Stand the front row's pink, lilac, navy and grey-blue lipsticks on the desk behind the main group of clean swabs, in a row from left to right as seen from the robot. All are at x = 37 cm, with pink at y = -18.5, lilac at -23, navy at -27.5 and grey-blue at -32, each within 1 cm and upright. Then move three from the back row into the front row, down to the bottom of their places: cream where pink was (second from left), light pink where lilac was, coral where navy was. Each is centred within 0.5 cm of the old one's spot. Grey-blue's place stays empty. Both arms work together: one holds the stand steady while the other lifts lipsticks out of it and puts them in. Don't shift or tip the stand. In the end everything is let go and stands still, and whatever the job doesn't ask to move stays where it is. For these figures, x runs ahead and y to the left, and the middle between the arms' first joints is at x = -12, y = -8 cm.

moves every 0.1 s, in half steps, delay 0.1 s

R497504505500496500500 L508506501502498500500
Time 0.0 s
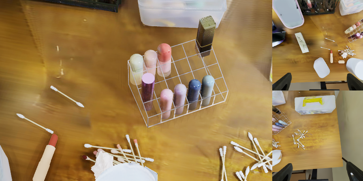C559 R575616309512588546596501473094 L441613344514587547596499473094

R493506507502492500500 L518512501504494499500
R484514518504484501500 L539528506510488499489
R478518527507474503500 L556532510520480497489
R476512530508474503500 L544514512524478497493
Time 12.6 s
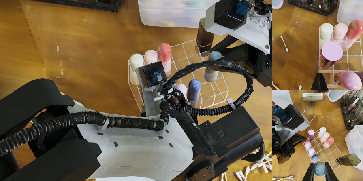C559 R528655359423561521516487598020 L502680354471555578594501535001

R568466525518550501490 L497508494
R569460528520550501490 L497508494
R569454532522552499490 L497508494
R571454532522554497490 L497508494
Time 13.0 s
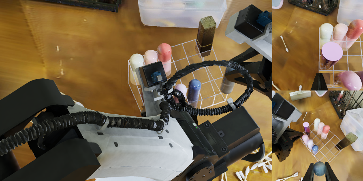C559 R535659357427559535538493592020 L502680354471555578594501535001

R573454532521554495490 L497508494
R575454532521554495490 L497508494
R577452531521556493490 L497508494
R579452531521556493490 L497508494
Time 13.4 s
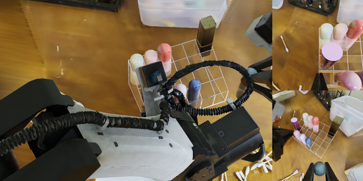C559 R542662356435559549559498581020 L502680354471555578594501535001

R581450531521558493490 L497508494
R583450530521558491490 L497508494
R585450530521558491490 L497508494
R587448530521558489490 L497508494
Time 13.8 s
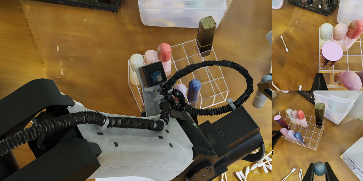C559 R550665355448561560577503564020 L502680354471555578594501535001

R589446530523560489490 L497508494
R589444528523560489490 L497508494
R591442527523560489490 L497508494
R593440527522560487490 L497508494
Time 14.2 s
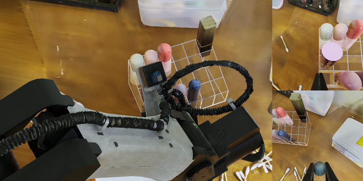C559 R557668354463563568590506544020 L502680354471555578594501535001

R595440527522562487490 L497508494
R596442522522562487490 L497508494
R596438524524562484490 L497508494
R596434524524562484490 L497508494
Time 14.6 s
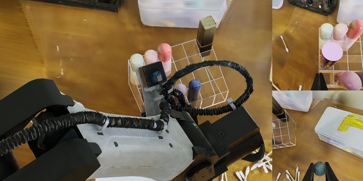C559 R564671354479567571597508521020 L502680354471555578594501535001

R589436530526562482490 L497508494
R580438533528558482490 L497508494
R569442532528552482490 L497508494
R555438534528540482490 L497508494
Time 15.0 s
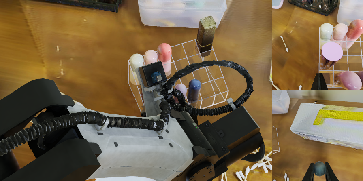C559 R572673354498569573600506497019 L502680354471555578594501535001

R547442532526532482490 L497508494
R542450528522528483490 L497508494
R540458527520526485490 L497508494
R538466525518526485490 L497508494
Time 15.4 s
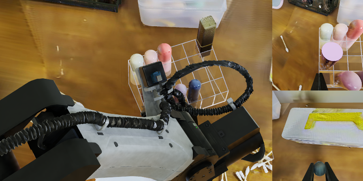C559 R574673355507568573599505486019 L502680354471555578594501535001

R536470525518524485490 L497508494
R536468523518520485490 L497508494
R534460523520516485490 L497508494
R534454523520514485490 L497508494
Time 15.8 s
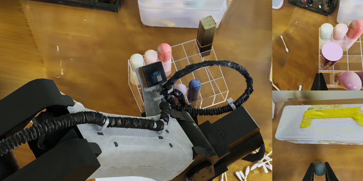C559 R575675355511569572598505481019 L502680354471555578594500535001

R532452526520514485490 L497508494
R532452524520512485490 L497508494
R530452524520512485490 L497508494
R528454524520510487490 L497508494
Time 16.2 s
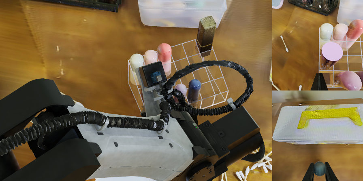C559 R576675355513568572598504478019 L502680354471555578594500535001

R521458521519506489490 L497508494
R515464518515504492490 L497508494
R508472511511502494490 L497508494
R503480508508500497490 L497508494
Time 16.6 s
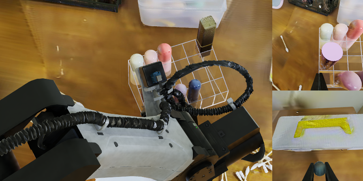C559 R579672357519564575597500475019 L502680354471555578594500535001

R501486504 L497508494
R498490500 L497508494
R498492500 L497508494
R498494498 L497508494
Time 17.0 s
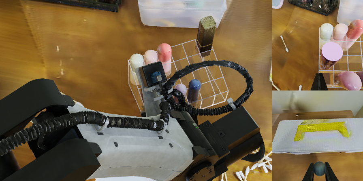C559 R579670358520562576597500475019 L502680354471555578594500535001

R498494498 L497508494
R498494498 L497508494
L497508494
L497508494
R498504498 L497508494
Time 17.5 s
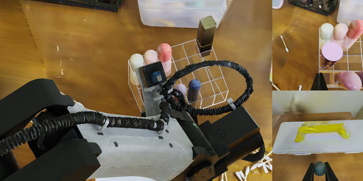C559 R579669358520561577597500475019 L502680354471555578594500535001

R500504498 L497508494
R500504498 L497508494
R500504498 L497508494
R500504498 L497508494
R500504498 L497508494
R499510504 L497508496
R500514512502500500490 L497508496
R498522516 L499508494
R499528520504498497490 L499508494
R497536523 L497508496
R497544521 L497508496
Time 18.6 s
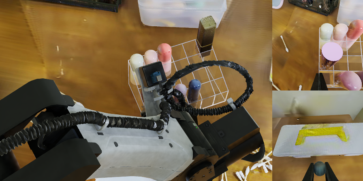C559 R580668360521558578597500475019 L502680354471555578594500535001

R495544519 L497508494
R496540515 L497508494
R496540515 L497508494
R498538512 L497508494
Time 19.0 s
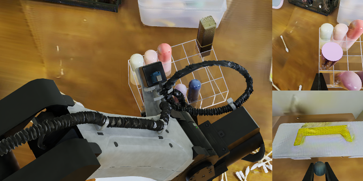C559 R580671361520559579597500475019 L502680354471555578594500535001

R497536508 L499508494
R497532507 L497508494
R497530505 L497508494
R497530505 L497508494
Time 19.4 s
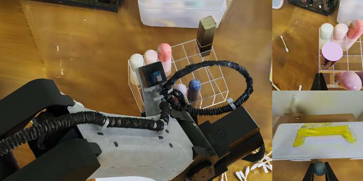C559 R580672362520558579597500475019 L502680354471555578594500535001

R497530505 L497508496
R496528503 L497508494
R496516503 L497508494
R498504502 L497508494
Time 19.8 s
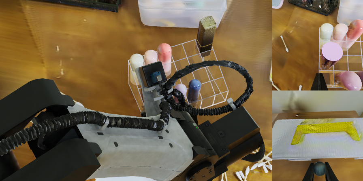C559 R579676362519559578597500476019 L502680354471555578594500535001

L499508494
L497508496
L497508494
L499508494
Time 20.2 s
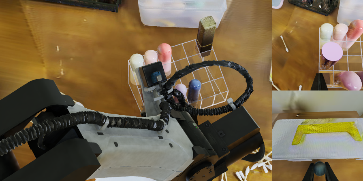C559 R579676363519559578597500476019 L502680354471555578594500535001

L497508494
R502502500498500500514 L497508494
R502502500498500500511 L497508494
R502500500498500500508 L497508494
L497508494
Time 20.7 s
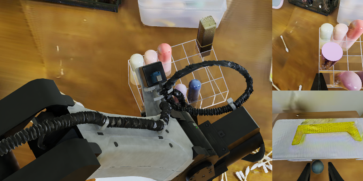C559 R579676363519559578597500476030 L502680354471555578594500535001

L497508494
L497508496
R501472496504500499500 L497508494
R499444492512500496500 L499508494
R498424484516500496500 L497508494
R495404477520500495500 L497508494
R489420477516494496500 L497508494
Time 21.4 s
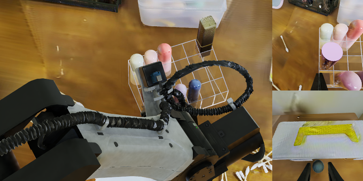C559 R579672362520557580597500476030 L502680354471555578594500535001

R485450480508488497500 L497508494
R471480484502476498500 L497508494
R456494486498464500500 L497508494
R444486492502452500500 L497508494
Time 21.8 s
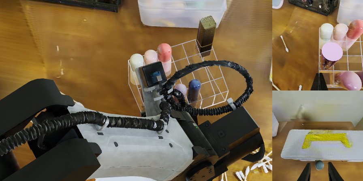C559 R577666361517553583598498481030 L502680354471555578594500535001

R441476494504446497500 L497508494
R439470497506442497500 L497508494
R437466499508440497500 L497508494
R436458503510440497500 L497508494
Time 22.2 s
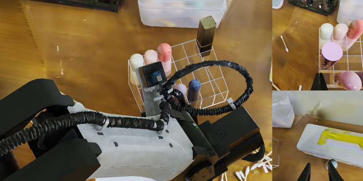C559 R569667361498554584600497505030 L502680354471555578594500535001

R438454507510440497500 L497508494
R436458505510440497500 L497508494
R437470501506438497500 L497508494
R437482497502438498500 L497508494
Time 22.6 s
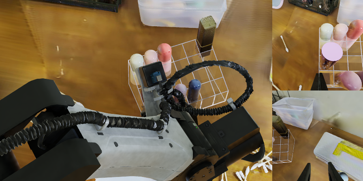C559 R561661363477550583595492531030 L502680354471555578594500535001

R437492495500438498500 L497508494
R436492491500440498505 L497508494
R434492489500440498505 L497508494
R430490488498438500500 L497508494
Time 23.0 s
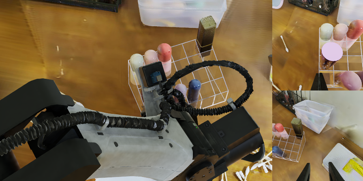C559 R554659366458550576583487554033 L502680354471555578594500535001

R430490488498438500500 L497508494
R423492483498436500500 L497508494
R420494479496436501500 L497508494
R422494475494436501500 L497508494
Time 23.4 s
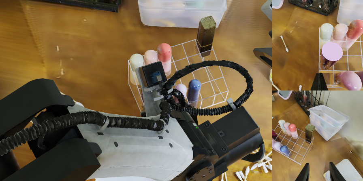C559 R547657368442551564565481574035 L502680354471555578594500535001

R423494473494438501500 L497508494
R423494469492438503500 L497508494
R424496464492440503500 L499508494
R424516448483440507500 L497508494
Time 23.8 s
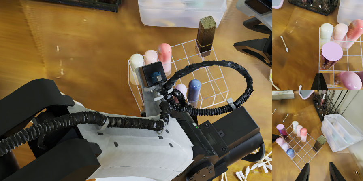C559 R539655371430554547540475588035 L502680354471555578594500535001

R426532434475444508500 L497508496
R442530432473458512500 L497508494
R450532432472470514500 L497508494
R459522439472480516500 L497508494
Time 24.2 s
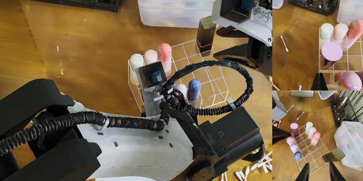C559 R531660368424559527517478596035 L502680354471555578594500535001

R463516451476486516500 L497508494
R464514459476488516500 L497508494
R466510462478490515500 L497508496
R471506466478492515500 L497508494
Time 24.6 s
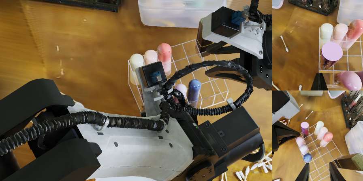C559 R527665364422560518510483598035 L502680354471555578594500535001

R471504470480494515500 L497508494
R472500474480496515500 L497508494
R470500474480498515500 L497508496
R470502474480498515500 L497508494
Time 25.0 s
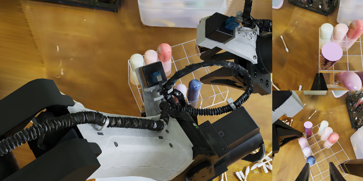C559 R525668363421560514508486599035 L502680354471555578594500535001

R474498475480500515500 L497508494
R478498477480500515500 L497508494
R482498476480502515500 L497508494
R484496476480502515500 L497508496
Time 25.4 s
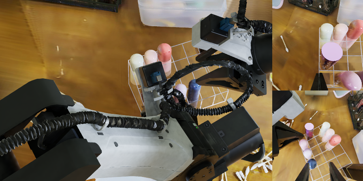C559 R524668363421560513506487599035 L502680354471555578594500535001

R482494476482502515500 L497508494
R482494476482502515500 L497508494
R485494478482502515500 L497508494
R489498479483500510500 L497508494
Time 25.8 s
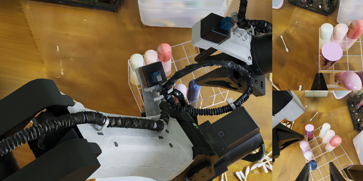C559 R523668362419558512507489599035 L502680354471555578594500535001

R491502483487500508500 L497508494
R497502490492500503500 L497508494
R497498496 L497508494
L497508494
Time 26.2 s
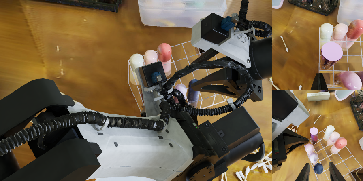C559 R522668360417555509508496600035 L502680354471555578594500535001

L497508494
L497508494
L497508494
R502506500 L497508494
R502512500498500500500 L497508496
R502522502496500501500 L497508494
R503528504496500501500 L497508494
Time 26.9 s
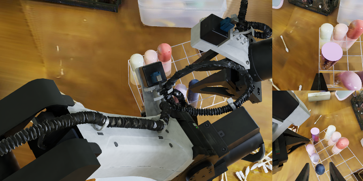C559 R522668359417555508508497600035 L502680354471555578594500535001

R505532503494500501500 L497508494
R505528503 L497508494
R505522505498500500500 L497508494
R505518505 L497508494
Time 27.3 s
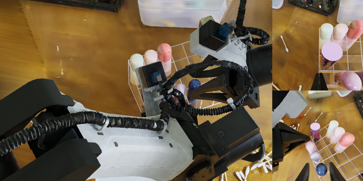C559 R522672359417555506508501600035 L502680354471555578594500535001

R505520505500500500500 L497508494
R505520507 L497508494
R505516507 L497508494
R505512507 L497508494
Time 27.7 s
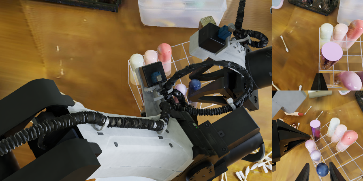C559 R522675359416555505508503600035 L502680354471555578594500535001

R505508507 L497508494
R505506507 L497508494
R505506507 L497508494
R505506507 L497508494
R505506507 L497508494
R503506508 L497508496
R503504508 L497508494
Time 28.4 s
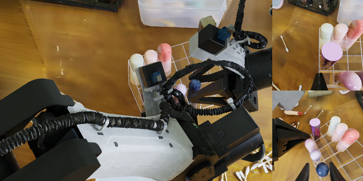C559 R522675359416555505508503600035 L502680354471555578594500535001

R503502506 L497508494
L497508494
L497508494
L497508494
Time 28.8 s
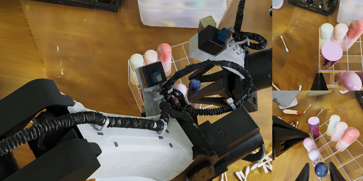C559 R522676359417555505508503600035 L502680354471555578594500535001

R500496502 L497508496
R500496502 L497508494
L497508494
L497508494
L497508494
L497508494
L497508494
L497508494
L497508494
L497508494
R500500500498500500491 L497508494
R502500500500500500491 L497508494
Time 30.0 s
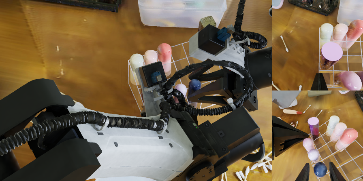C559 R522676360417555505508502600033 L502680354471555578594500535001

R500474498504500499482 L497508494
R501450494508500499483 L497508494
R499416492516500498486 L497508494
R499382490522500497487 L499508494
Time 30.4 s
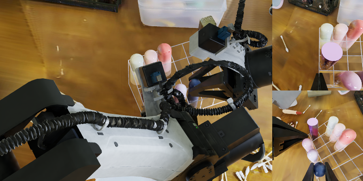C559 R522675360417555506507501600019 L502680354471555578594500535001

R499358490528500496491 L497508494
R501350490534502495491 L497508494
R508366501538510497491 L499508494
R518384510540518496490 L499508494
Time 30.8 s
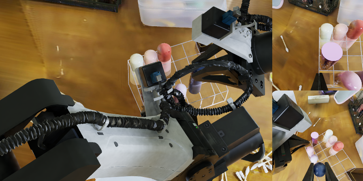C559 R522661360418555512508490599019 L502680354471555578594500535001

R534428509526532500490 L499508494
R546460514515546506490 L499508494
R555482516507554507490 L497508494
R558484522505558507490 L497508494
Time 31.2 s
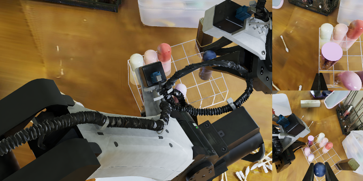C559 R526654358420554527521484596019 L502680354471555578594500535001

R557476528509560507490 L499508494
R561472528511562505490 L497508494
R563470527510562503490 L499508494
R567470531510564501490 L499508494
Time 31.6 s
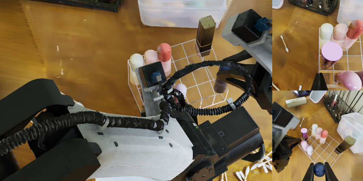C559 R532659357427552544546491588019 L502680354471555578594500535001

R569470530510566501490 L497508494
R571470528510566501490 L499508494
R573470528510568501490 L499508494
R575466528512568500490 L497508494
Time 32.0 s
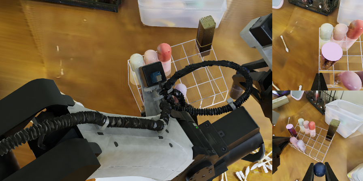C559 R540662358439553559568497573019 L502680354471555578594500535001

R576466525512570498490 L499508494
R580464525514570498490 L499508494
R582462524514570498490 L497508494
R584462524514572496490 L499508494
